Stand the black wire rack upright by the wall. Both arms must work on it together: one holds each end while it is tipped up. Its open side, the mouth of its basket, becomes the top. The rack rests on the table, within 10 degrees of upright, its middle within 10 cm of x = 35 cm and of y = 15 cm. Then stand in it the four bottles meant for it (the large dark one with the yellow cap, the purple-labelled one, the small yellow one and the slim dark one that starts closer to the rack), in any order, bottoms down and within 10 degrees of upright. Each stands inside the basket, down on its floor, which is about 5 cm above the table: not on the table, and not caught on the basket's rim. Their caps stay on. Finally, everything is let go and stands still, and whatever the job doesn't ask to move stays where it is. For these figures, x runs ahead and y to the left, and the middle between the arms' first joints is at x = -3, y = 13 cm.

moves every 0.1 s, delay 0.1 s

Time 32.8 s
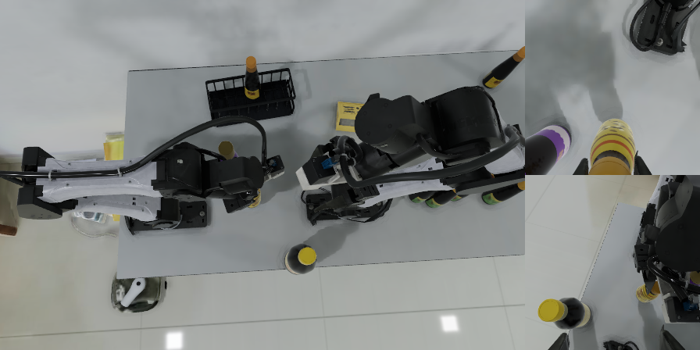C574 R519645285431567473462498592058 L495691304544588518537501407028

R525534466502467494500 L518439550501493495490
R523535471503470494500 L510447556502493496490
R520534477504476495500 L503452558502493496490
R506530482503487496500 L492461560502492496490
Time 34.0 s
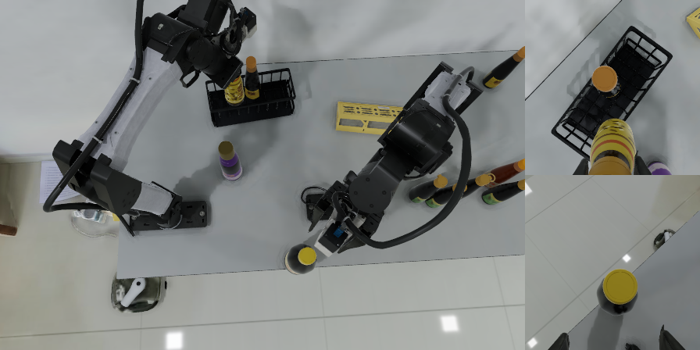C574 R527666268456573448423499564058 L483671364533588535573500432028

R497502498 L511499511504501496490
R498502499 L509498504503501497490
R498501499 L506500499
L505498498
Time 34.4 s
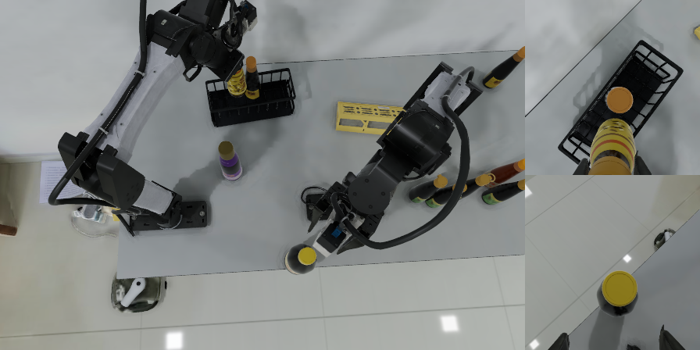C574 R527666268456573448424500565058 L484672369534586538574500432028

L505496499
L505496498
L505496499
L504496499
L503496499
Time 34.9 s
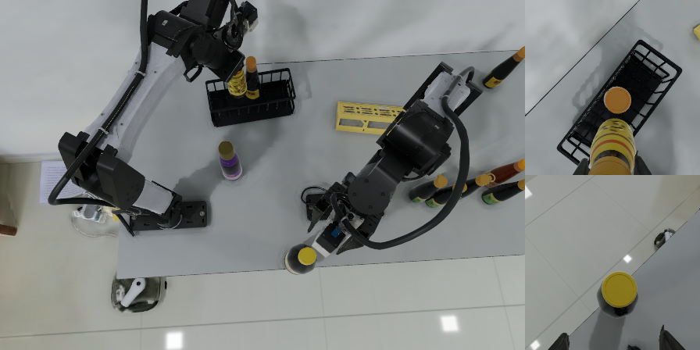C574 R527666268456573448424500565058 L484672369534586537573500432028

L502497499
L502497499
L501497500
L500497500
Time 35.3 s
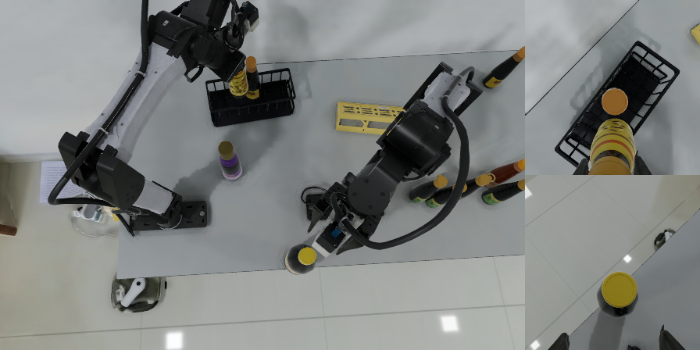C574 R527666268456573448424500565058 L485672368535586537573500432028

L500497500
L500497500
L500497500
L500497500
L500497500
L500497500
L500497500
L500497500
R496506497 L497501498
R491512494 L494504496
R486524488 L494517496
R484532481 L493532495
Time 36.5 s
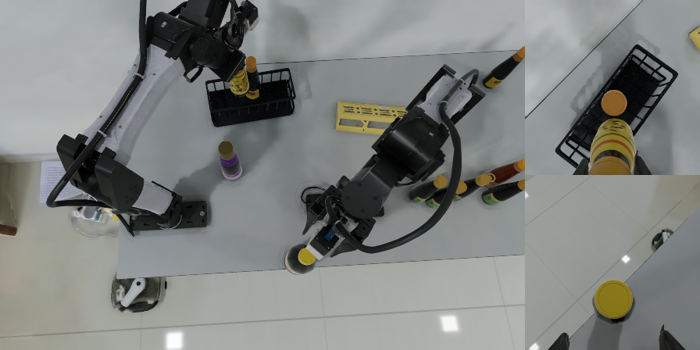C574 R523669266454573449425499567058 L485671368537584539573500432028

R489529483501497498500 L494545495496500502490
R493522488502498498500 L494548495496500502490
R498510493 L494542495497500502490
R501503497 L494536495497500502490
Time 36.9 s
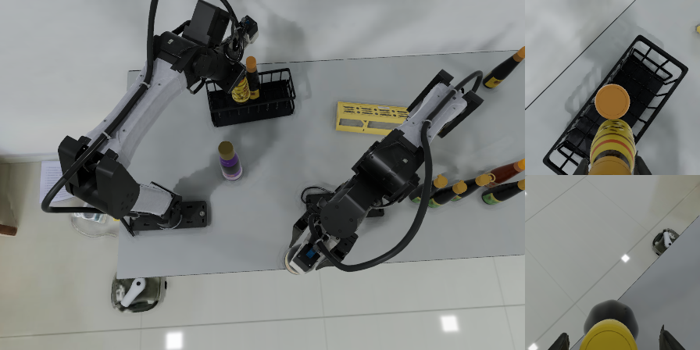C574 R518677261455574450425499566058 L485682368537584539573500432028

R502500499500498500460 L494527496497500502490
R502499499499499500460 L494521496
R502499499499499500462 L494515497
R501499500500499500468 L495512497
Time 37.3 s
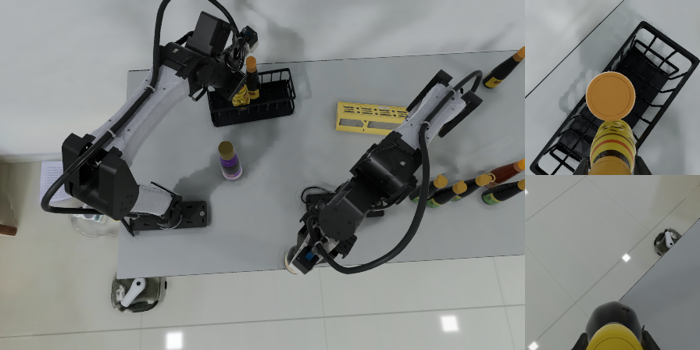C574 R518678261455574449425500566032 L485688367537585538573499432028

R500493499500499500468 L495510497499500501518
R499487497500499500468 L495510497499500501518
R496469493 L494510497498500502515
R493452490 L494513496497500502500
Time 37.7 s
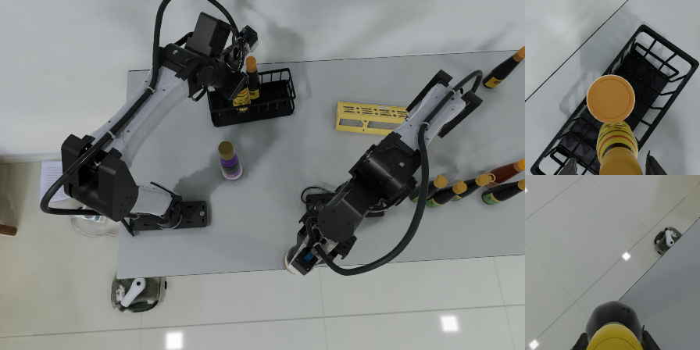C574 R518678260457576451425500566032 L485687368538584540573500432045

R490444492496501504490 L491506493497500502500
R488438494491503508490 L489495491497500502500
R487445515491512509490 L487481487
R486452534493519508490 L488469487
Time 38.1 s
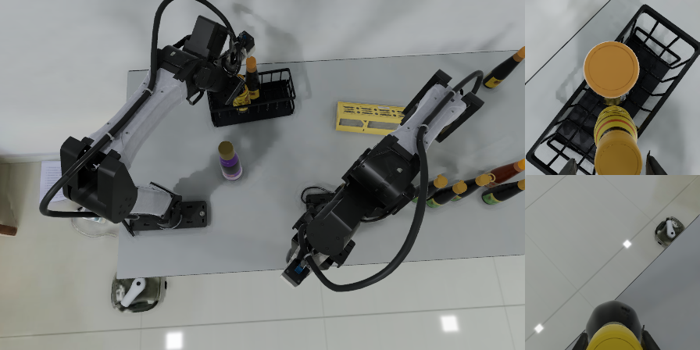C574 R516670259460580455425500567032 L482690364535587535573498432045

R483457547494526508490 L491463475505500498506
R483456551494528509490 L492464461505499498506
R484454551495528510490 L492469441504497499511
R485455550496526511490 L491477428502495500508
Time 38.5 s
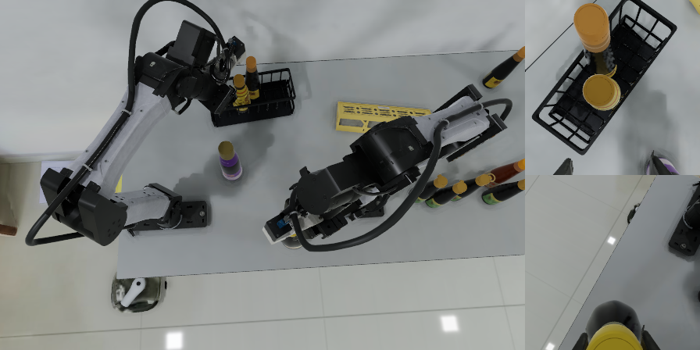C574 R510664276449581471451500587032 L478679352536586536572499431052

R486457547496525511490 L486484424501494501508
R487458546497524510490 L480487427500493501505
R488459545498523509490 L480490440501491501500
R488459544499523509490 L482491453501489500500
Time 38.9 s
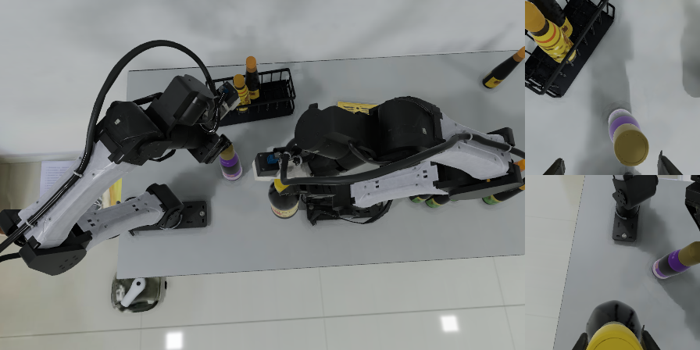C574 R506656295439579492487500599032 L475673322539586534567499426061

R492458546501523510490 L490498481502487499500
R496457548502523510490 L499503502504485497500
R501460553502522509490 L503509513504487498500
R505462556503520509490 L504516513503491501500
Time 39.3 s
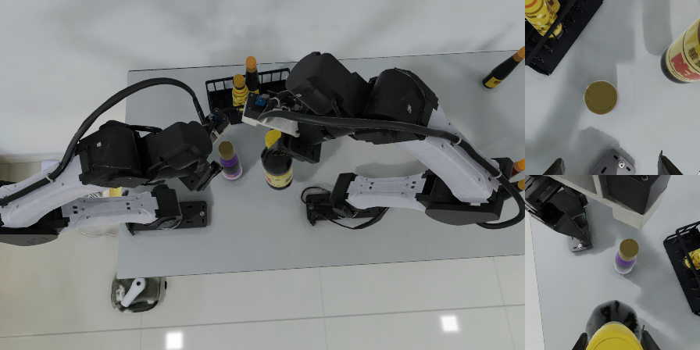C574 R503650314441580511520501598032 L472673312539585535570498429061

R506464557504517509490 L502512511502494502500
R505467556505514509490 L499506508502496502500
R504469557505513508490 L498502507502497501500
R503470558506513508490 L498501506502497501500
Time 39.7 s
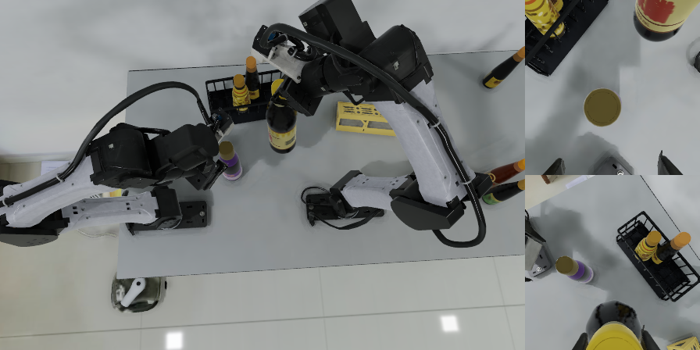C574 R506645337446580527546502589032 L473676314538585537573498431061

R502470559507513508490 L498501505502498502500
R501471560507515508490 L499502504502498502500
R500472561507516507490 L499502504502498502500
R501473562507518507490 L499502503
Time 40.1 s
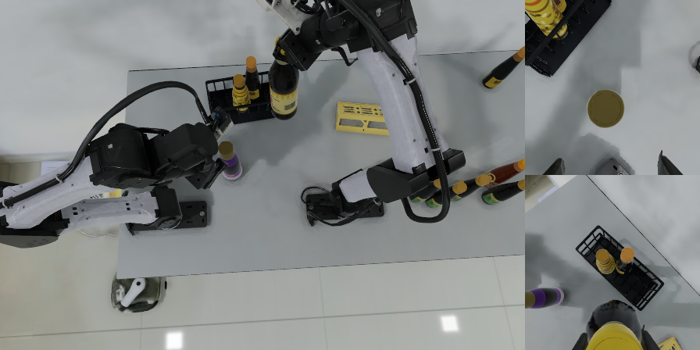C574 R507644359452580536561502579032 L473676315537585538574498432061

R500478549507516506490 L500501502
R500482535508514506490
R497485514507509506490
R495488503507506506490
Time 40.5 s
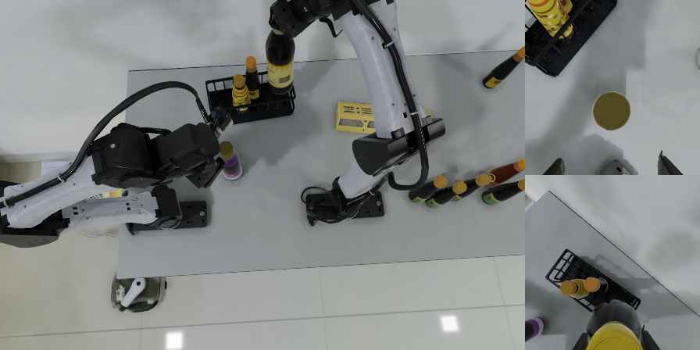C574 R506645375457579544572500569032 L473677316535585540575500433061

R498491497505504504490
R500484491505502504490
R501474491507501506490
R501472491508501506490
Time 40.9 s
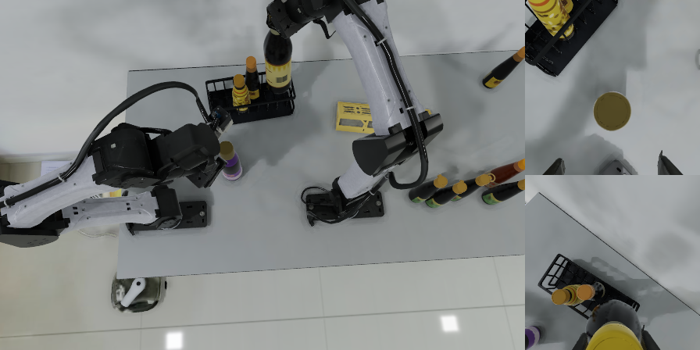C574 R505650378460580544575501567032 L473677316535585540575500434061

R501472491508501506490
R501472491508501506490
R501475492507500505490
R500482496505500504490
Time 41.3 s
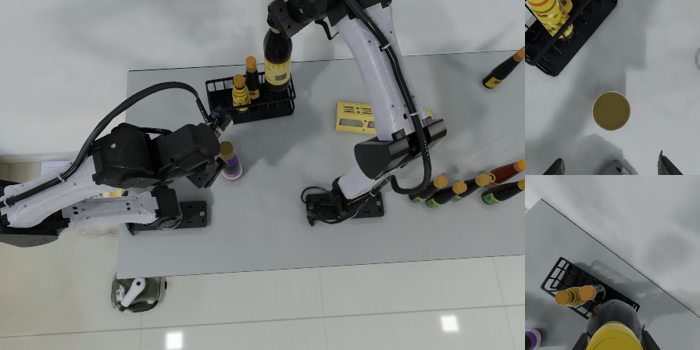C574 R506646376458578547575500566032 L473677316535585540575500434061

R498490500503500502490
R497494502
R498495502
R499496502
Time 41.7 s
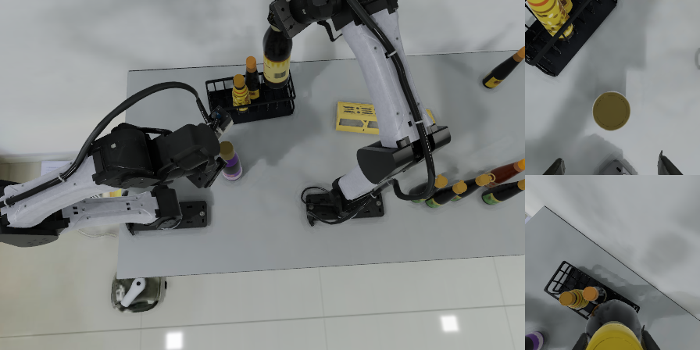C574 R506644375457576549575500566032 L473677316535585540575500434061

R499497502
R500499501
hold
R500502501
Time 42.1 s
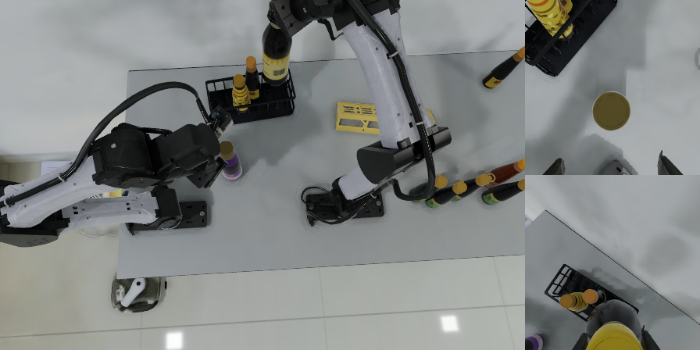C574 R506642375456574550575500566032 L473677316535585540575500434061

R500502501
R500502501
R500502501
R500502501
R500502501
R500502501
R502507498 L504506505
R505513496 L507513509
R507528493 L511527515
R510540487 L514538518
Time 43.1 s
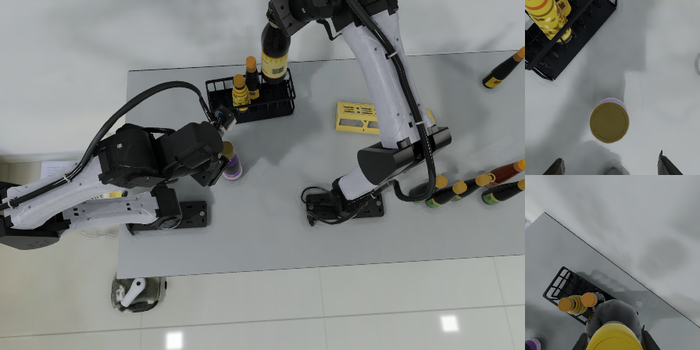C574 R505644376456574551575499566032 L475679318536584541576499435061

R509546487 L510535514499503503500
R508547490 L506527509498504503500
R506544492 L503512504499504501500
R505541492 L501504501500503500500
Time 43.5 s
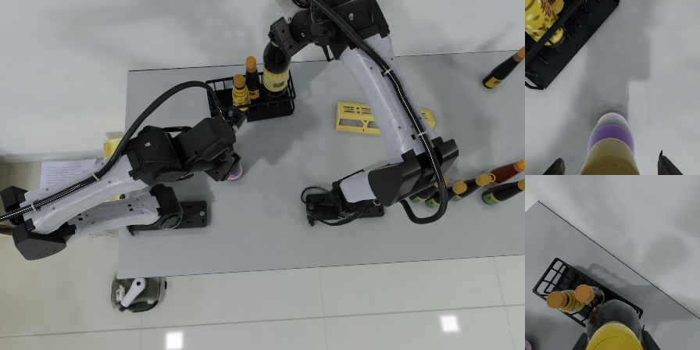C574 R506658375456574551575500566032 L479690323535585540576500435061

R505530492 L500500500500502500460
R505521492 L500499501500501499460
R505511493 L500498501500501499460
R505510493 L500498501500501499465
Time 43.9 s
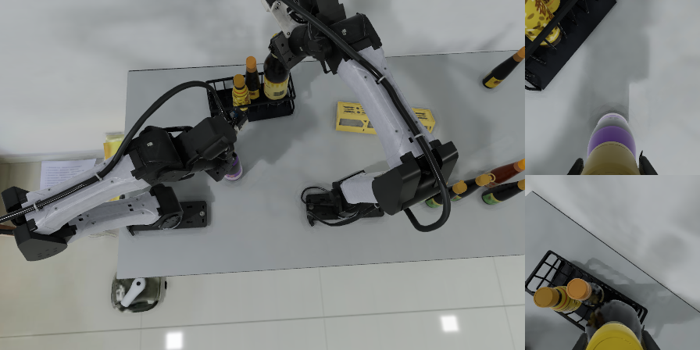C574 R506666374456574551575500566032 L479691323535585539575500434035

R504510494498499499521 L501493501500501499465
R504510494498499499521 L502487502500501499465
R504510494498499499517 L506470504
R505518494495500497500 L510452507
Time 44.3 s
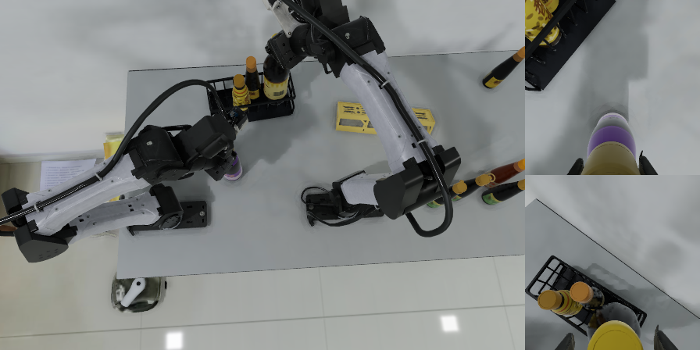C574 R506663374454571553575499566051 L479691322534586537574500433035

R507516494494500496500 L512432518503499496490
R509506491495500497500 L512419529506498493490
R511493488497501498500 L499417536507497493490
R512483485 L489423538506497494490
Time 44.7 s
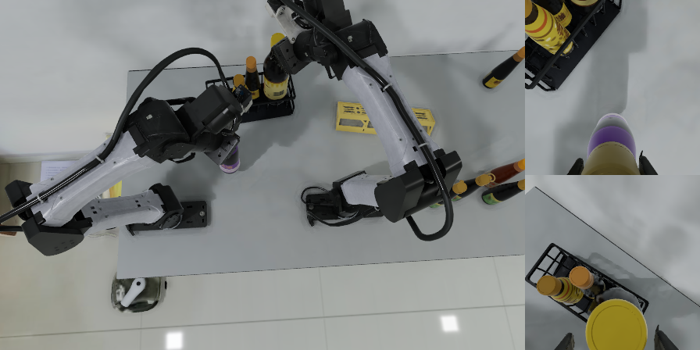C574 R508666372455574550575500566051 L481678326530589535575500434035

R510477476501503500500 L480432542505498495490
R508476469502505499500 L478437545506499495490
R505482472501506499500 L483451553506501496490
R503487481501507499500 L488462560506503497490
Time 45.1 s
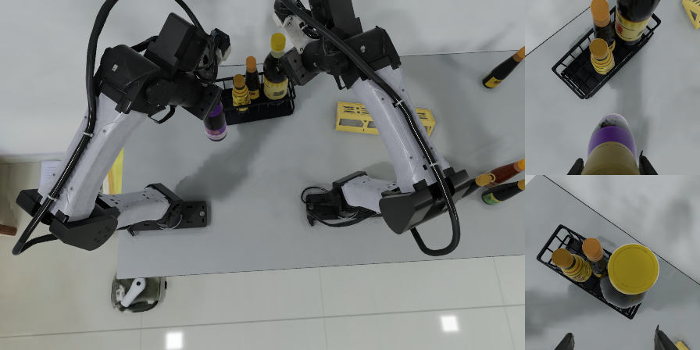C574 R512663361457577547575502566052 L472657343527588539583499444035

R503492494501507499500 L497479564505504497490
R503495500501506499500 L502490564505504497490
R503495502501505499500 L508495549505504496490
R502495501501504499500 L511495535506503496490
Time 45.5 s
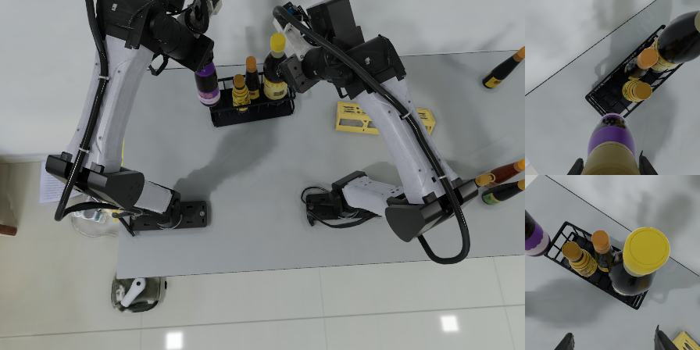C574 R512662358459577548577501564052 L469656365525589538584499445035

R501495501501503499500 L512494517506503496490
R501495501501503499500 L513494508507502496490
R501495501 L510494502505501496490
R501496501 L506494497503501497490
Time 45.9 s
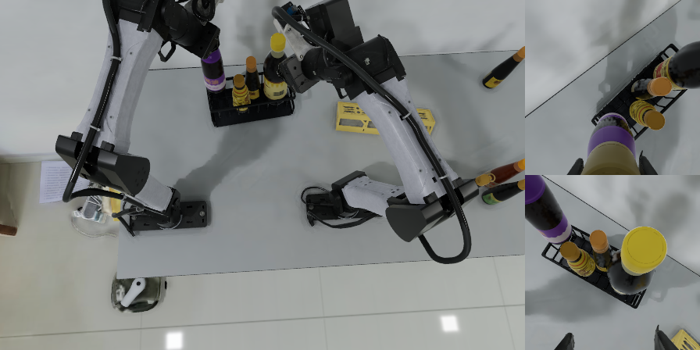C574 R513661358460577549578500562052 L471660373527588540583500444035

L504487496504501497490
L505485497505500497490
L505485497505500497490
L504485497505500497490
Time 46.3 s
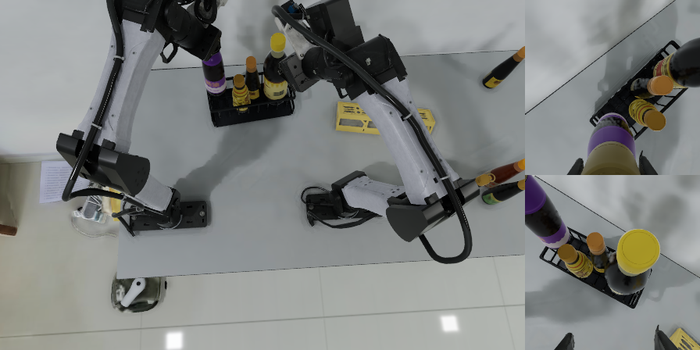C574 R513660358461577551579500561052 L472661373527588539583500444035

L503486497504500497490
L501487497504500497490
L502490499503500498490
L502493500
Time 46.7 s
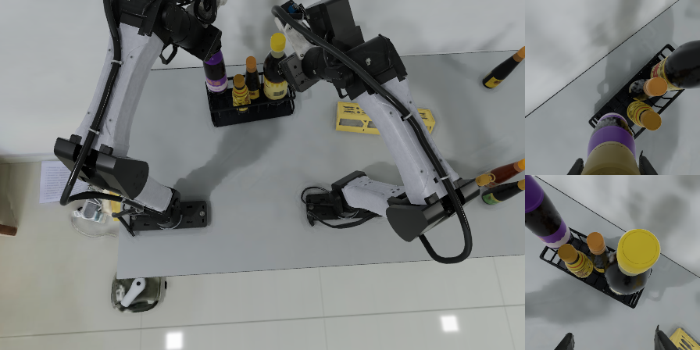C574 R513660358461577551579500561052 L472659372528587541582500443035

L502496501
L501497501
L501497502
L501497501
L500498501
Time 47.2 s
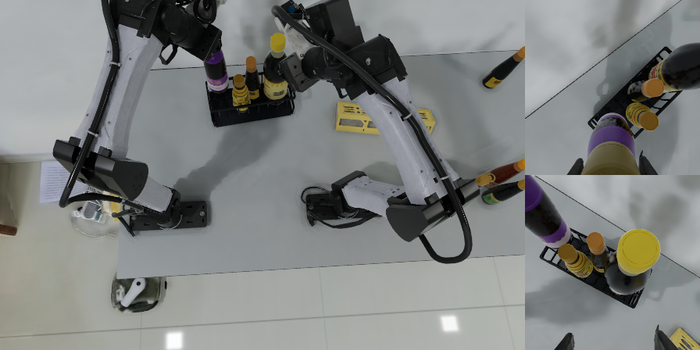C574 R513660358461577551579500561052 L472658372529586542583500444035

L500500501
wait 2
L499506499
L498511497
L498525495
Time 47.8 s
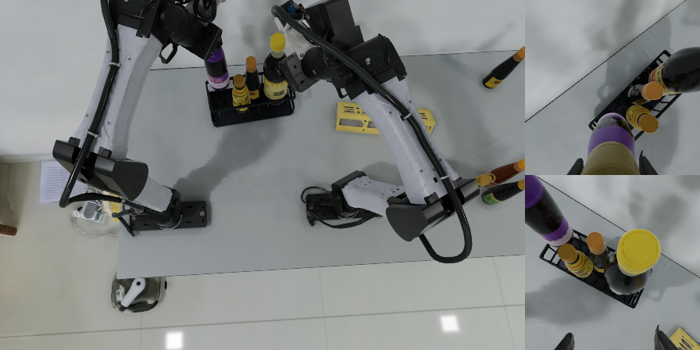C574 R513660358461577551579500561052 L473657372530585544582500443035

L496541491496500501490
L496550492495500501490
L496553492495500502490
L496548492495500502490
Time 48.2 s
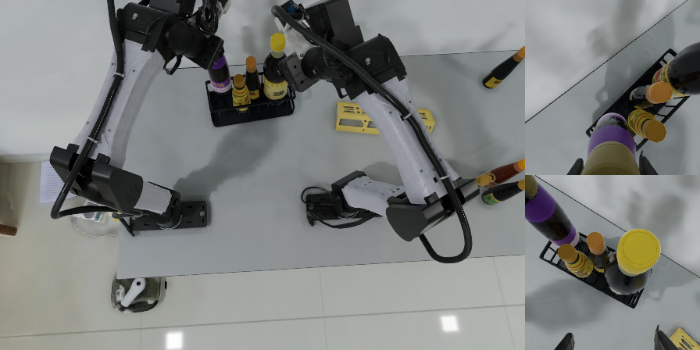C574 R513660358461577551579500561052 L473666372531584545582500443035

L496542492496500502490
L496531493497500501490
L496524493497499501490
L496516493497499501490
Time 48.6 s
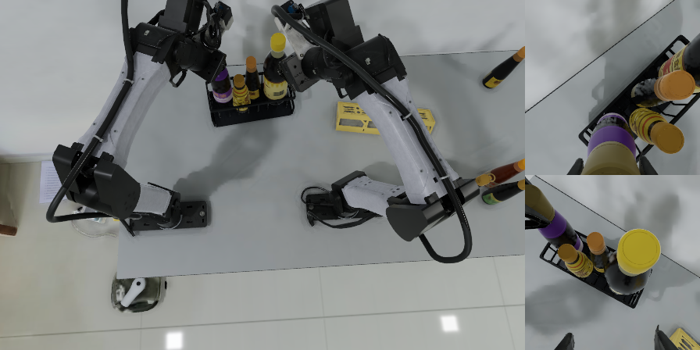C574 R513660358461577551579500561052 L473677372531585544582500443035

L496512494
L496511494498500501520
L496510494498500501520
L496511494497500501517
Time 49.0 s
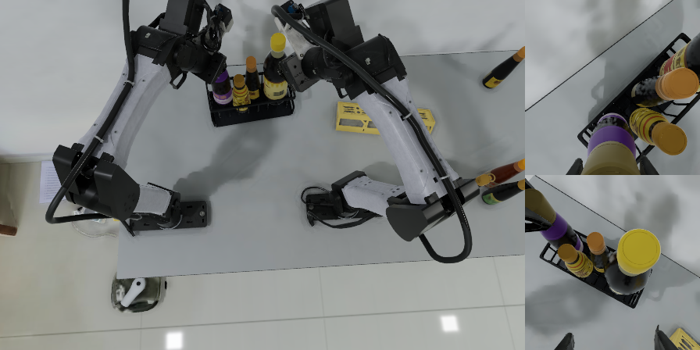C574 R513660358461577551579500561052 L473677372531584545582500443044

L495517493494499503500
L496520495493499503500
L497516497495499503500
L498512499496500502500
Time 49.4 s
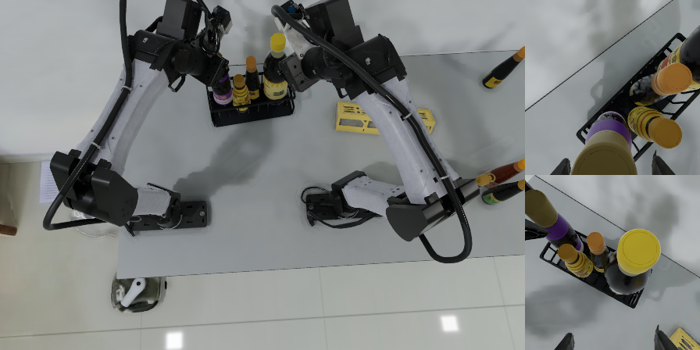C574 R513660358461577551579500561052 L473678370532584545582500443053

L498508500497500502500
L499504501
hold
hold
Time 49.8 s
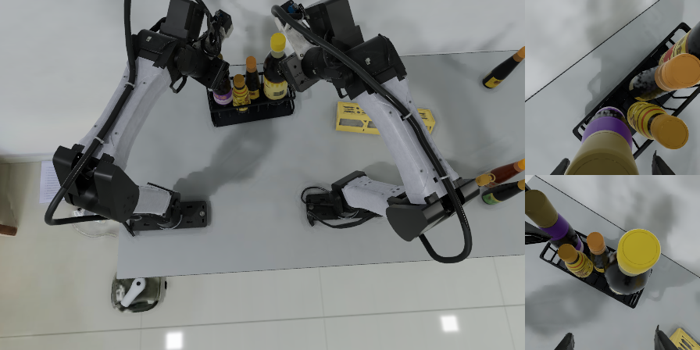C574 R513660358461577551579500561052 L472680370530586542582499443053

L499498501
L499498501
L500498501
L500498501
L500498501
L500498501
L500498501
L500498501
L497490497
L494482492
L489463487
L485448482505499499500
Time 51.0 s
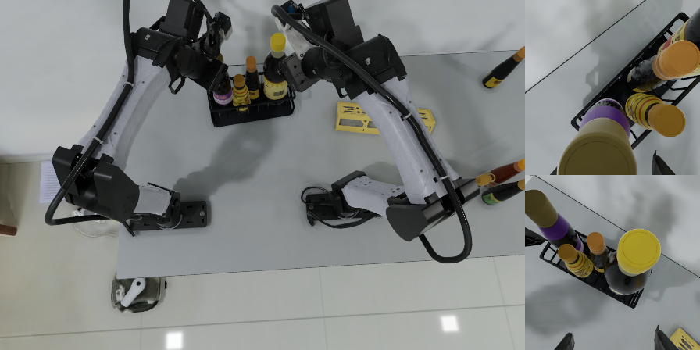C574 R513660358461577551579500561052 L471679367529588538582498443053

L487448485507499498500
L490457489507500497500
L494476495505500498500
L498488499503501498500
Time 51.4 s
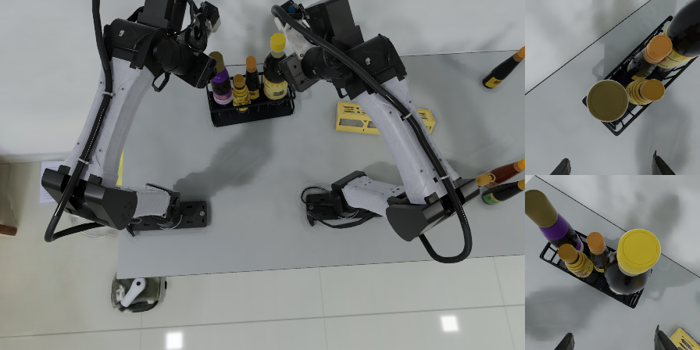C574 R513660358461577551579500561052 L467666362528587541583499444053

L501492499502501498500
L501492499502500498500
L501493499502500498500
L501493499
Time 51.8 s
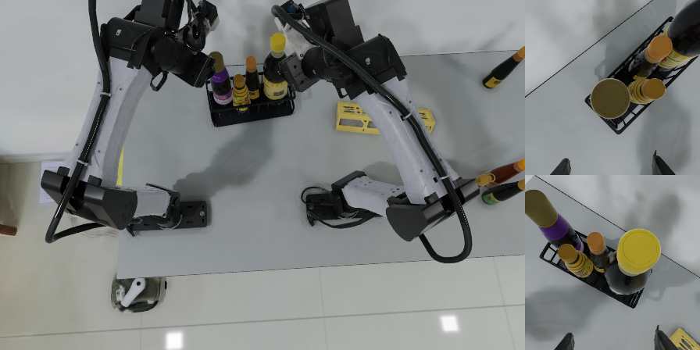C574 R513660358461577551579500561052 L466665362528587541582500443053

L501494499
L500495499
L500496499
L500498499
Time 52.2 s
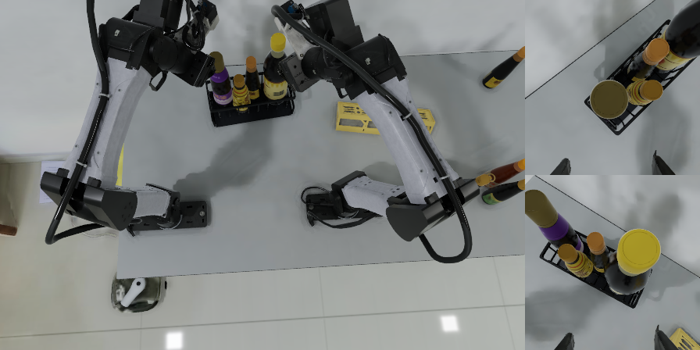C574 R513660358461577551579500561052 L467664362529586542582500443053

hold
hold
hold
hold
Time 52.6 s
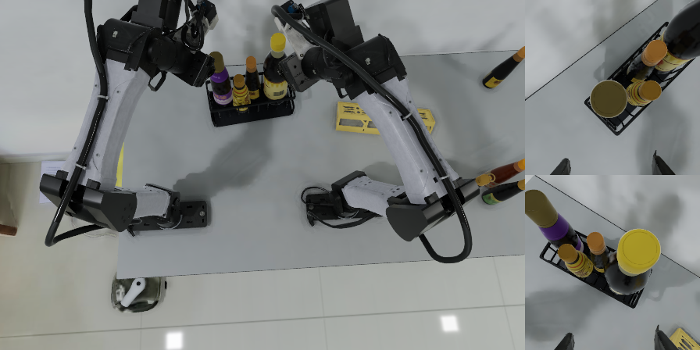C574 R513660358461577551579500561052 L467664362530586542582500443053

hold
hold
hold
hold
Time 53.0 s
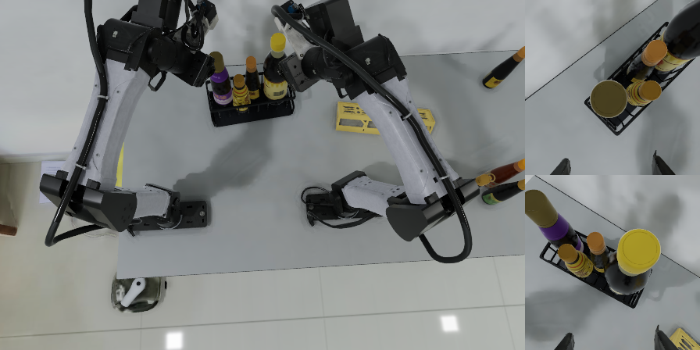C574 R513660358461577551579500561052 L467664362530586542582500443053

hold
hold
hold
hold
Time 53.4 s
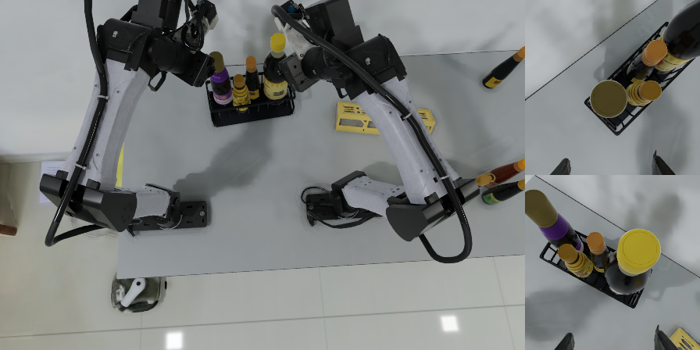C574 R513660358461577551579500561052 L467664362530586542582500443053

hold
hold
hold
hold
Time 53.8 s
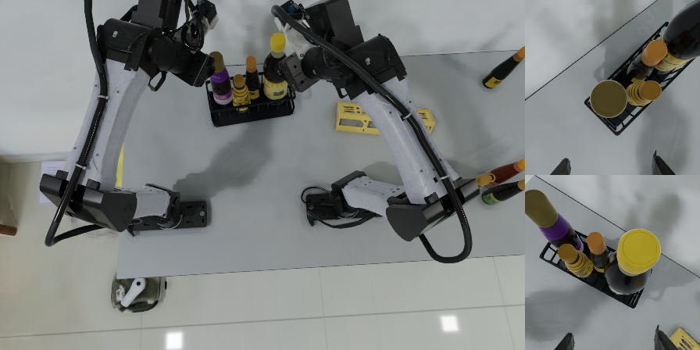C574 R513660358461577551579500561052 L467664362530586542582500443053

done
